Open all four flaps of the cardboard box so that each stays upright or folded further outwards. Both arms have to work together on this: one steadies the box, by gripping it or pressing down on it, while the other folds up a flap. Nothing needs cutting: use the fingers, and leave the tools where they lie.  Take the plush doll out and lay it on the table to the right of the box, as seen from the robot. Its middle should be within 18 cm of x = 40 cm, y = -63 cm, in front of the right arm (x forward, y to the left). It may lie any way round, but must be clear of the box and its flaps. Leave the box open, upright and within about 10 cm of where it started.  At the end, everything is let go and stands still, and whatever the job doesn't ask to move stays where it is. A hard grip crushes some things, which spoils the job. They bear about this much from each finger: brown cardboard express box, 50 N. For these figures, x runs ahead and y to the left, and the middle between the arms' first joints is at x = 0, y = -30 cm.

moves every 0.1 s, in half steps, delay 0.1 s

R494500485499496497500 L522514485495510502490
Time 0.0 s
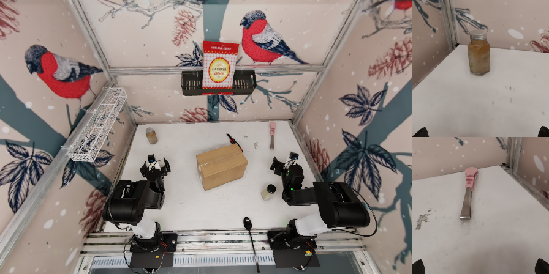C550 R607695376523527594597503475093 L430692373467522592595507532093

R489502471496492495500 L544530469489520503490
R486500467497490494500 L550532463488522505494
R484450480498484492500 L561474476488530505489
R481408492495480488500 L565416490490534506489
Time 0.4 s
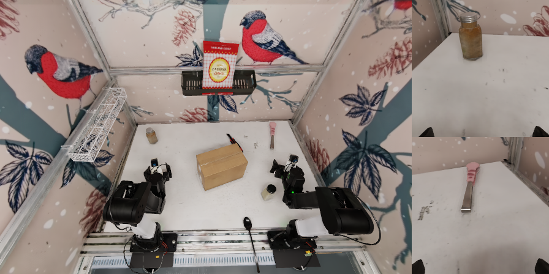C550 R606696372521529593598501478093 L434697368473528592596510525081

R476380503492470482500 L577378501487542507485
R473382508483462477500 L586398509472544510490
R472430501467456473500 L591464504450548516487
R470462493459454471500 L589504496442550518492
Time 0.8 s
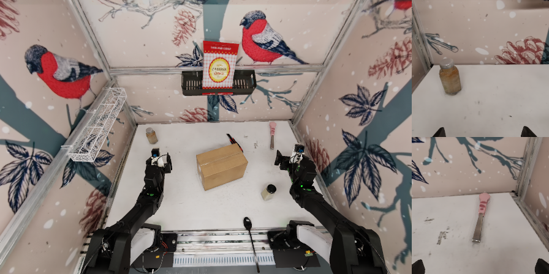C550 R603671375511521597599493491093 L445671370490521597599510509062

R463478489462450470500 L581516485446550519488
R458476489468448471500 L576504482456552514492
R452484487472448471500 L577496480464554512488
R449490488474448472500 L577496480466554511491
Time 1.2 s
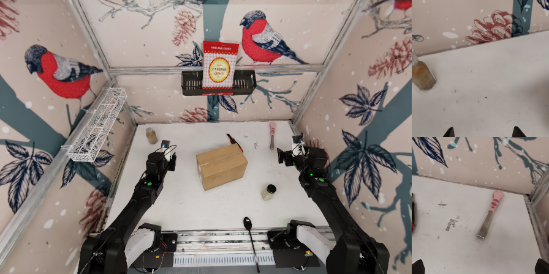C550 R599664376494536593597479514093 L456669370508543590597516483046

R446502486477448471500 L580498480469554510487
R444506485479448472500 L582496479469554510492
R439506483481448472500 L585494478472556510488
R436506483481448472500 L583494477473554508492
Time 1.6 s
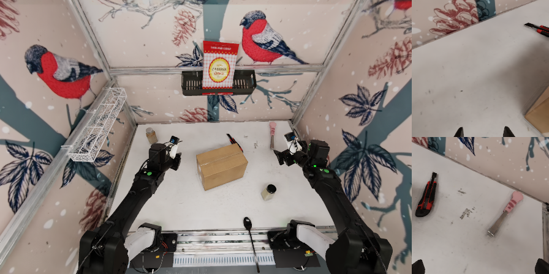C550 R593664375480548585587469538093 L466669369526557578590516459031

R430504482483448473500 L582494474476554507488
R433506481483448473500 L582494472474554506492
R434508480482450474500 L580492471474554506489
R436508479482450474500 L578490470474554506492
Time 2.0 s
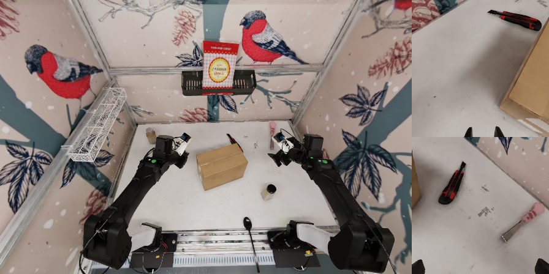C550 R583665375468558574570462561093 L478668368540568561577512437016

R436508476480450473500 L577492467474554506487
R437508474480450473500 L577494464474554506492
R438508475480450473500 L555488482480540503500
R442510473480452473500 L532484499486528501500
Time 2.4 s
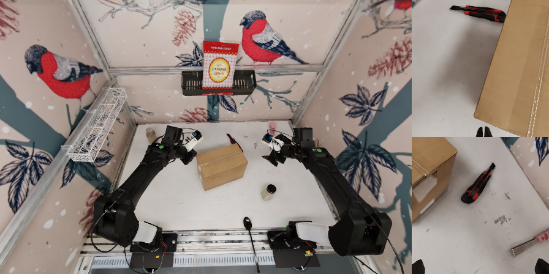C550 R572665374459569560547460578093 L488667367549576542559506420000

R445512472480454471500 L514484503492516498500
R447512471480454471500 L511484501495512497500
R450512470480454471500 L507488495496508498500
R453514470478456470500 L506486497497506496500
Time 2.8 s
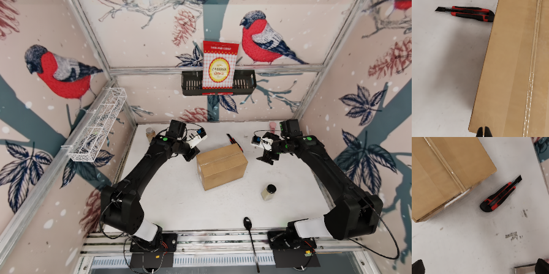C550 R562666373456578544521461590093 L491666368551578536553504415000

R451512473479456468500 L506488497497506496500
R449510477477454467500 L506488497497506496500
R452508480478458470500 L506488497498506495500
R461510479477462471500 L506488497500506496500
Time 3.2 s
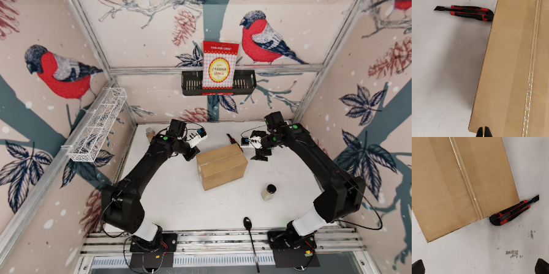C550 R551667373459586529494466594093 L491666368551579535553503415000

R471512473478468474500 L504490497
R481510472480474478500 L504492497
R487510470481478480500 L503496499
R492508473485482482500
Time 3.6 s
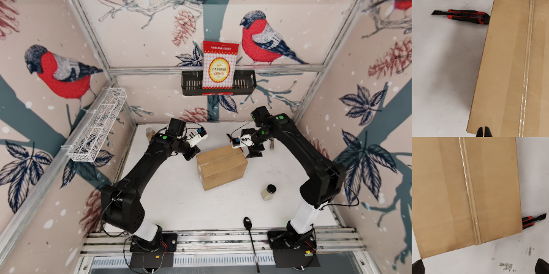C550 R544667374464592518477472593093 L492665368553578534551503414000

R493508476485486485500
R493508476485486485500
R492508477484486487500
R492508477484486487500
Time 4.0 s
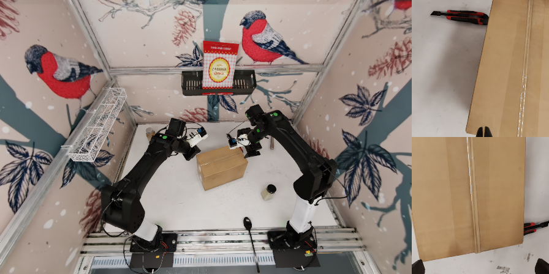C550 R541668374468594514469476592093 L492665367553578533551502414000

R497508476486490488500
R505508473487494491500
R508506473489496492500
R509504475489498494500
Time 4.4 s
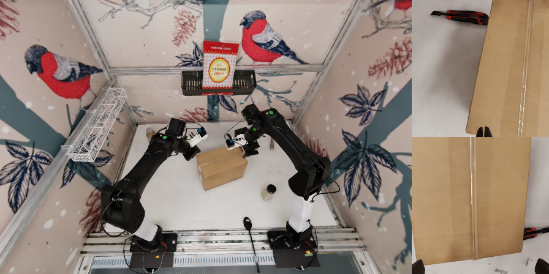C550 R539668374470595511464478591093 L492665367553578533551502414000

R508504477489498494500
R507504479489498494500
R505502482491498495500
R505502487495498497500
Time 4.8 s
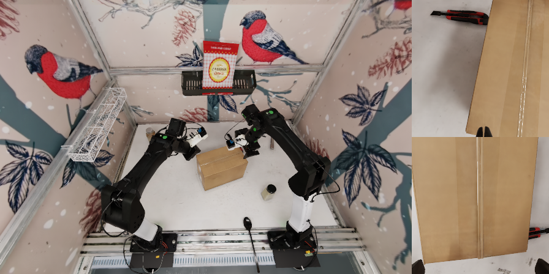C550 R540668372471595508464481591093 L492665367553578533551502414000

R502504492
R502504496
hold
hold
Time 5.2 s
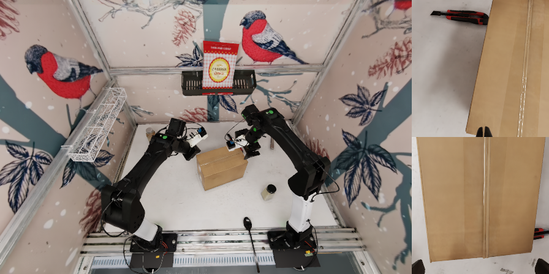C550 R540668371472596507463482591093 L492665367553578533551502414000

hold
R515516494500502484500 L504516502
R527530488501504469500 L509530505
R522538480502506460500 L507546499
R514536478502508458500 L504556493
R509520487505510471500 L502544492
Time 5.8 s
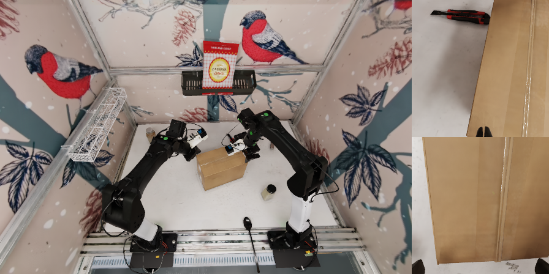C550 R541673369485599507460488591093 L492668368553578533551502414000

R506520494502510480500 L503528495
R507524499500510488500 L502520496
R502526501498508492500 L501522494
R498522499498506495500 L500516491
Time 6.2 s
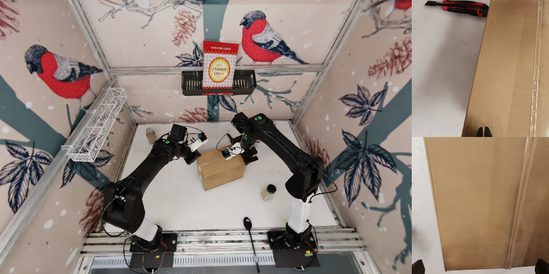C550 R541675367494600508460491591093 L492674367553578532551501414000

R496520503499506497500 L501510494
R498520504 L501510494
R498520504499504497500 L500514491
R498520504 L500518488
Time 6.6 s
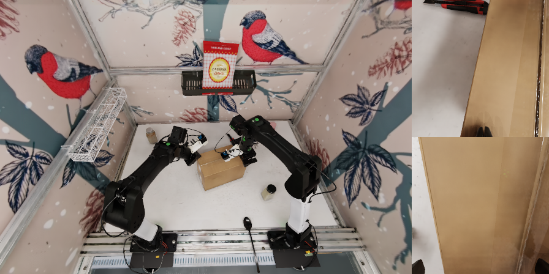C550 R541678366496600506461493592093 L492676367553578533551502414000

R498516504 L499520486
R501512503 L499520486
R501508503 L499520486
R501508503 L497520485494500503500
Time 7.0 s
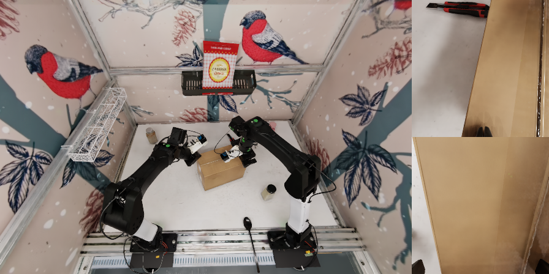C550 R541680366497600506461493592093 L492676368554576535551504414000

R501508503 L497520485494500503500
R501508503 L497520485494500503500
R501508503 L497518485494500503500
R501508503 L497518485491500504500
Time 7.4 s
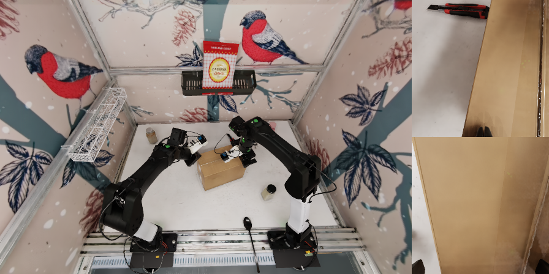C550 R541680366497600506461493592093 L493676368554575537551505414000

R502506501 L496518486491500504500
R502506501 L496518486491500504500
R502506501 L496518486491500504500
R502506501 L496518486491500504500
R502506501 L498516487492500502500
R500506500 L497514489492500502500
R500506500 L497516489492500502500
R502506501 L498516487492500502500
R502506501 L497514489492500502500
R502506501 L497514489492500502500
R500506500 L497514489492500502500
R502506501 L497514489492500502500
R502506501 L497514489492500502500
R502506501 L497514489492500502500
R503506499498500499495 L497514489492500502500
R503506499498500499495 L499514490492500502500
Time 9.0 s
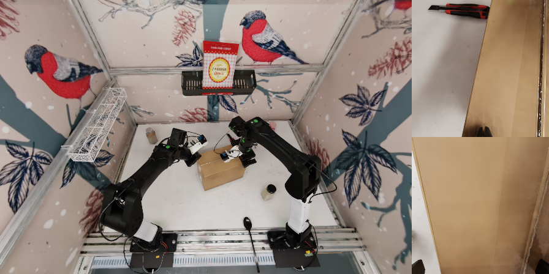C550 R541680366497600507462492592092 L493676368554576537551506414000

R503506499496500498492 L497514489492500502500
R503506499496500498492 L497514489492500502500
R504506497496500498492 L497514489492500502500
R506504494495500497492 L497514489492500502500
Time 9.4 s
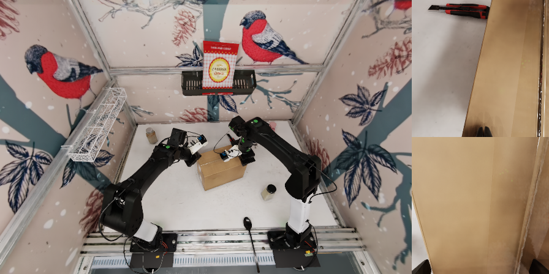C550 R540680368496600509462490592081 L493676368554576537551506414000

R505504491493500496492 L499514490492500502500
R505504491493500496492 L499514490492500502500
R495496509504500500492 L497514489492500502500
R489488524515500506492 L497514489492500502500
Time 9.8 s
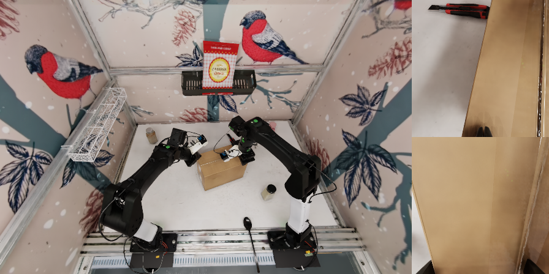C550 R541680367497600508463491592072 L493676368554576537551506414000

R483476536532500513492 L497514489492500502500
R478466545547500519492 L499514490492502502500
R475458546560500524492 L497514489492500502500
R478450545566500525495 L497514489492500502500
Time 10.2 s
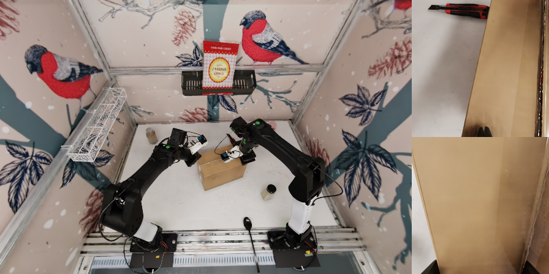C550 R541679367494599514463485592066 L493676368554576537551505414000

R479446543571500528495 L497514489492500502500
R481442540571500528506 L497514489492500502500
R483438536573500529500 L497514489492500502500
R484436533573500529500 L497514489492502502500
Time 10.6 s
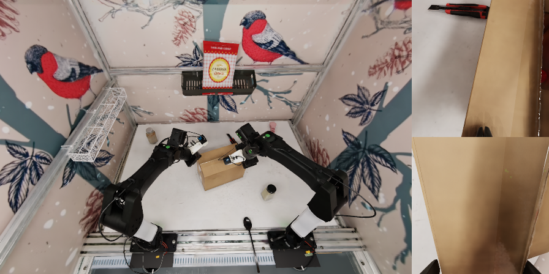C550 R541677366485591538465460585068 L493676368554576537551505414000

R488444523573500529500 L497514489492500502500
R491450516571500528506 L497514489492500502500
R490456518555500521500 L497514489492500502500
R492466514543500517500 L497514489492500502500
